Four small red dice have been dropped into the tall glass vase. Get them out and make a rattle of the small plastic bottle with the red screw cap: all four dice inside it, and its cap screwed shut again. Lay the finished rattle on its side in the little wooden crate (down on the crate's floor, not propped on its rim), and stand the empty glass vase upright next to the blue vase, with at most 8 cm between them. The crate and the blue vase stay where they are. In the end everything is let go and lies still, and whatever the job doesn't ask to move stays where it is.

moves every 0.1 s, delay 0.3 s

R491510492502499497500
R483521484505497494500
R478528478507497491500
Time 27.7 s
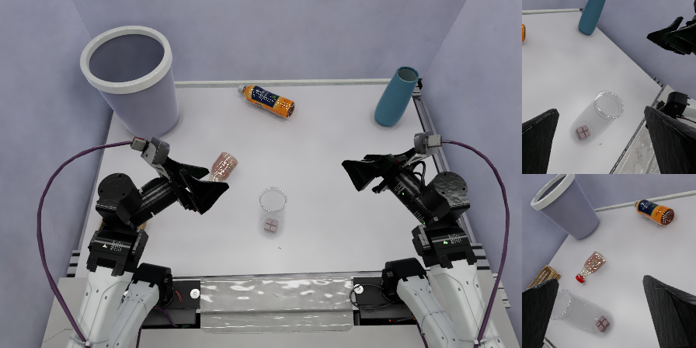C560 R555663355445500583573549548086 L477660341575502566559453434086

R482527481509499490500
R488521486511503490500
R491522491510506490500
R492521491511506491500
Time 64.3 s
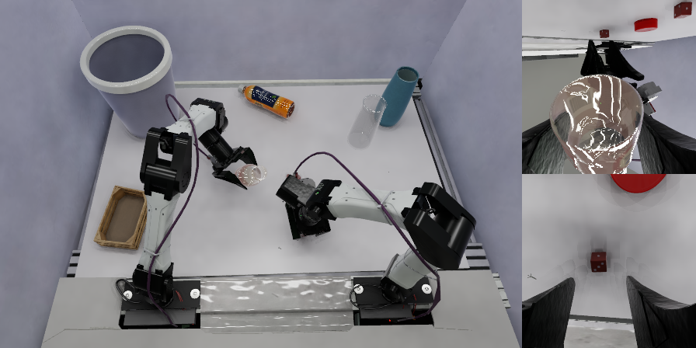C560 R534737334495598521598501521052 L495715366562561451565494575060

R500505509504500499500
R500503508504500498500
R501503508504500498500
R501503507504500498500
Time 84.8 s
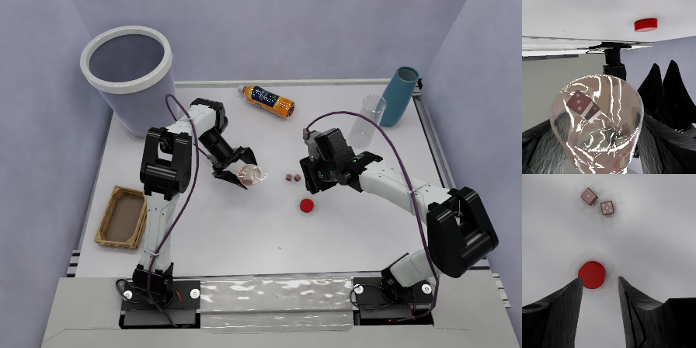C560 R538727370465583544583506555035 L495715366562561451565494575060

R483493516509490505500
R487490509506492504500
R489490506504494504500
R491492503503494503500
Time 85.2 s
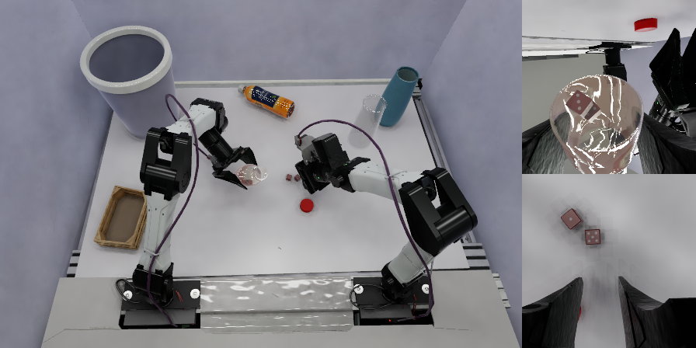C560 R536734377461579547577500564035 L495715366562561451565494575060

R491492502502495503500
R492493502502496503500
R494494502502497503500
R496494503502498502500
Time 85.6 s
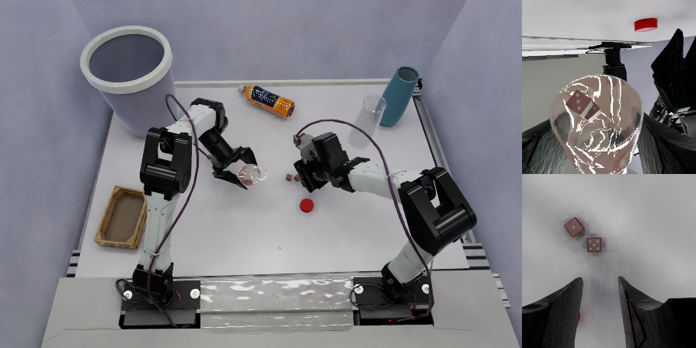C560 R535733378458577548575500566035 L495715366562561451565494575060

R497495502
R499496502
R500497502
R500497502
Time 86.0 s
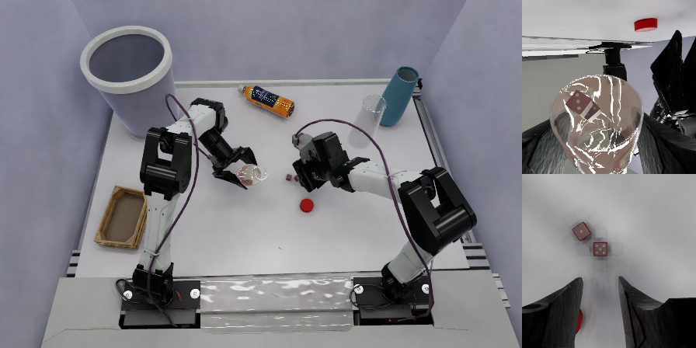C560 R534732378455576547573501568035 L495715366562561451565494575060

R500497502
R500497502
R500497502
R500497502
R500497502
R500497502
R500497501
R500498501
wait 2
R499502501505502504500
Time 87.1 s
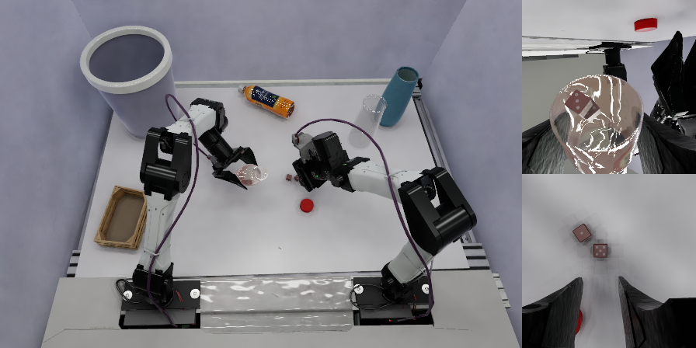C560 R534732379455576547573501568035 L495715366562561451565494575060

R499505502510503509500
R498510502514504512500
R499516499513505513500
R495515504510504510500
R492510509508503508500
R492512509504503505500
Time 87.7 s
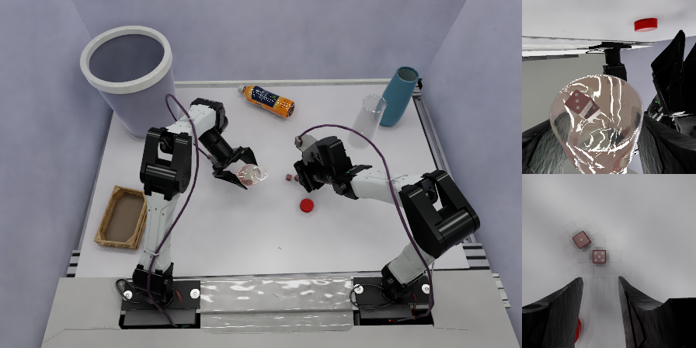C560 R533733379450567555574499567035 L495715366562561451565494575060

R495519503500502503500
R497522500498502501500
R498523499497502500500
R497523499497502500500
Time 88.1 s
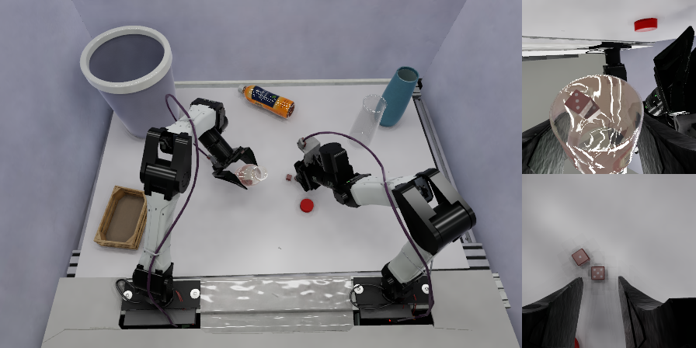C560 R530732383446556562575499566035 L495715366562561451565494575060

R498520498497502500500
R499517498497502500500
R500514497497502500500
R500513496497502499500
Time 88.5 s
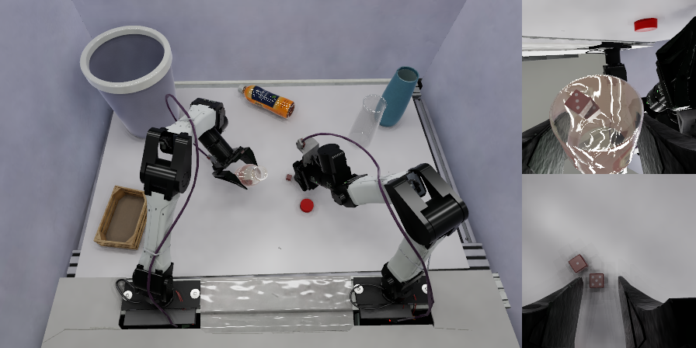C560 R530735385446556563575499566035 L495715366562561451565494575060

R501514496497502499500
R501514496497502499500
R501513495497501499500
R501510495
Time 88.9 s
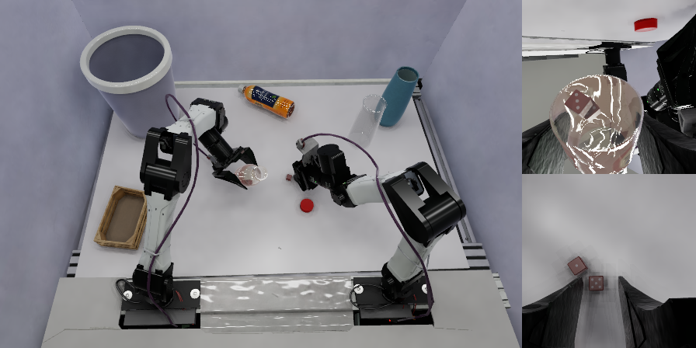C560 R529735385446555563576500565035 L495715366562561451565494575060

R501506496
R501504497
R502504497
R502504496
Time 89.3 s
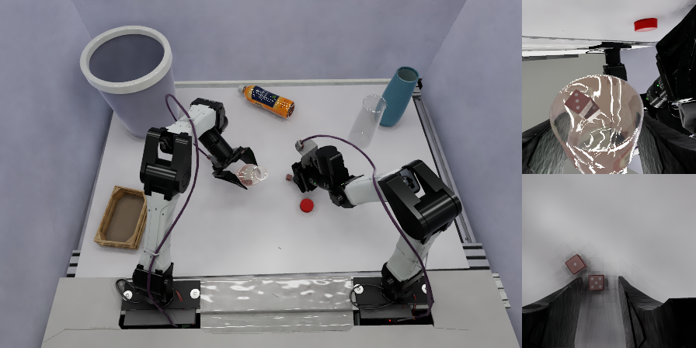C560 R529737385447557563576500565035 L495715366562561451565494575060

R502504496
R502503497
R501502498
hold
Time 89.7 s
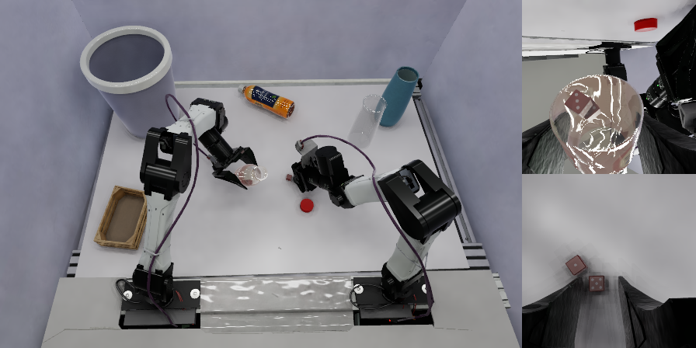C560 R529738384447557563576500565035 L495715366562561451565494575060

hold
R500501499500500500473
R500500499500500500473
R500500500500500500481
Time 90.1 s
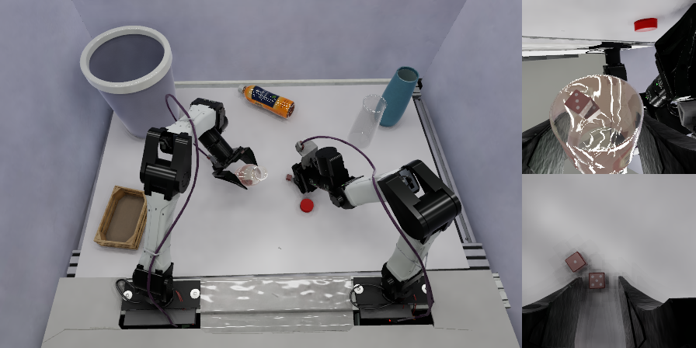C560 R530738384447557562576501565035 L495715366562561451565494575060

R500500499499500500494
R500500499499500500495
R500500499499500500495
R502499497
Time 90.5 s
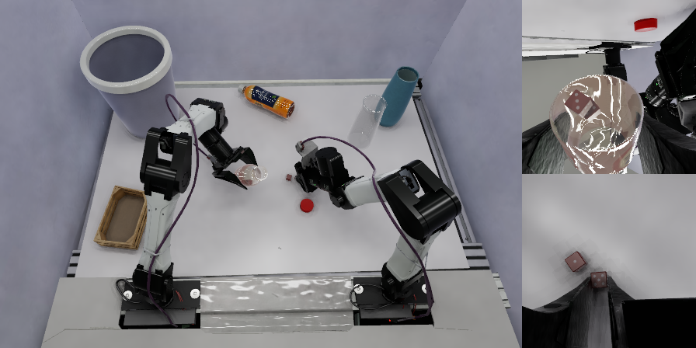C560 R530738384447557563576500564015 L495715366562561451565494575060

R503497495
R505495493
R507494491
R508492490
R508490492
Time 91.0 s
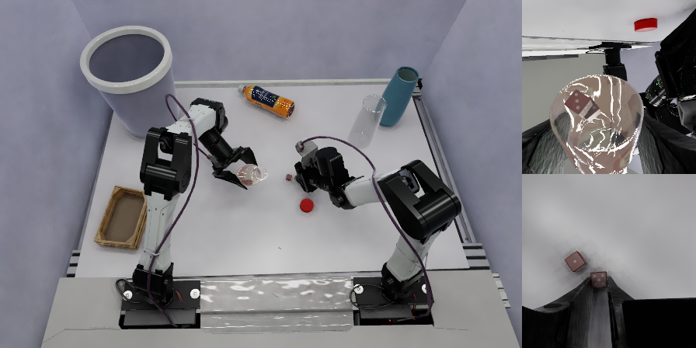C560 R530738384447557563576500564015 L495715366562561451565494575060

R507487493
R505484493
R503480492500499499490
R501478492
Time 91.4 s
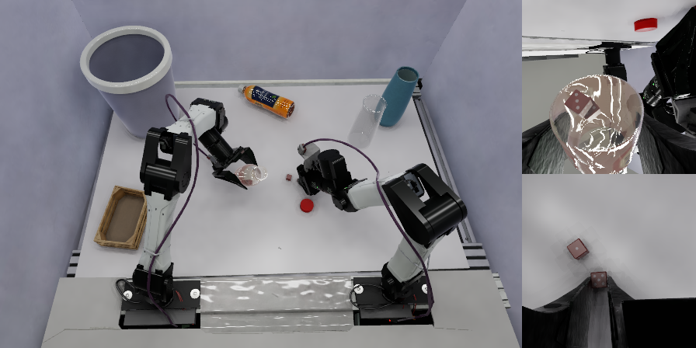C560 R532737381447558562576501564015 L495715366562561451565494575060

R494465489496499496490
R486451486494498494490
R477434484492498492490
R475422484491499491490
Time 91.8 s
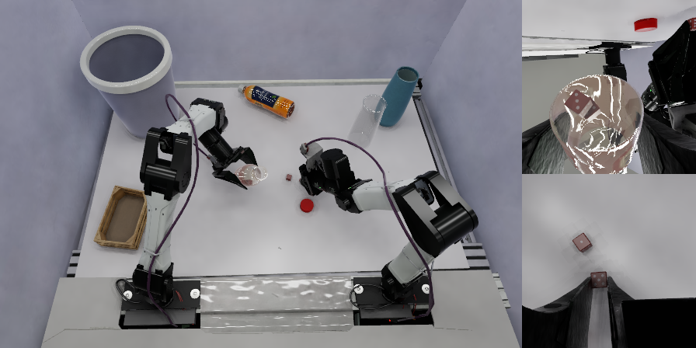C560 R533733378448560561576501565014 L495715366562561451565494575060

R481428480488500489504
R488440475485501487490
R495450473484501486495
R497456473484501485495
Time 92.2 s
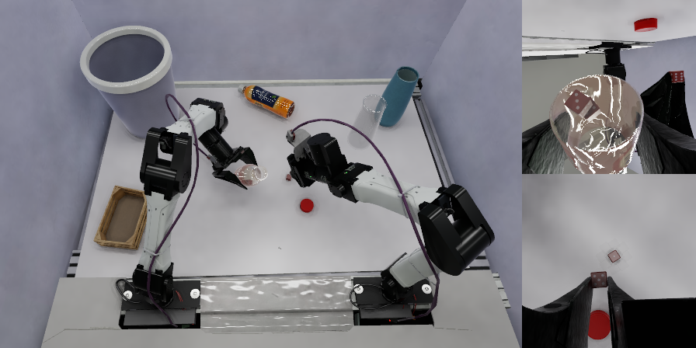C560 R520710375447564556572500569014 L495715366562561451565494575060

R497463475485501485495
R498466475486501485490
R496469474487502487490
R493469473488502488490
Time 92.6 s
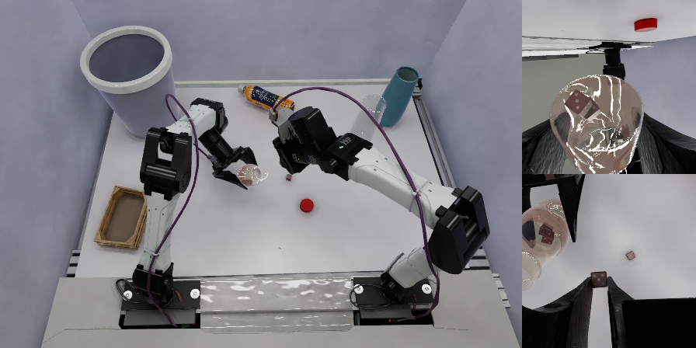C560 R513691370451573548571501571014 L495715366562561451565494575060

R485482471491502490504
R480496469493502492490
R487511479495503493495
R494515493497504495495
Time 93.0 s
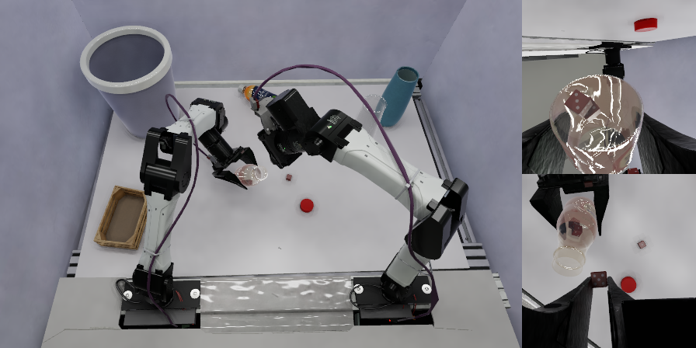C560 R506680364456580541569501572014 L495715366562561451565494575060

R500509506499505497495
R503505510501505498490
R502504510501503499490
R501503510501503500490
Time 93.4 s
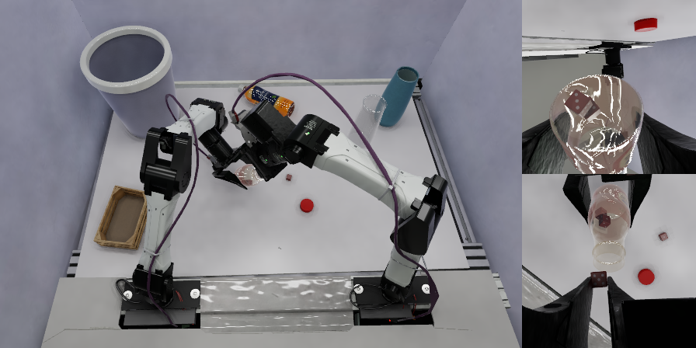C560 R500685357460584536568501573014 L495715366562561451565494575060

R501502509501503500490
R502502509501503500504
R503502508
R503501508501502499490
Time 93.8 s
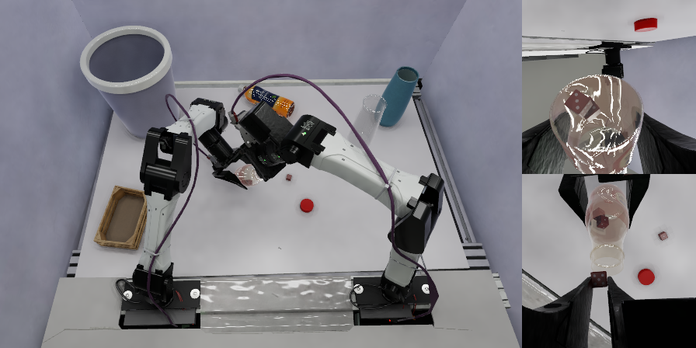C560 R500686357461584536569501572014 L495715366562561451565494575060

R503502507
R504502507501502499504
R503501506
R502499505501501500490
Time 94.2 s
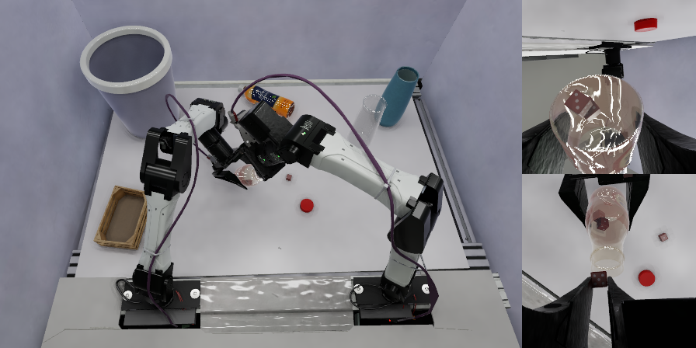C560 R500686358461584537569501572014 L495715366562561451565494575060

R501500502
R500500501501500500504
hold
R500500499500500500490
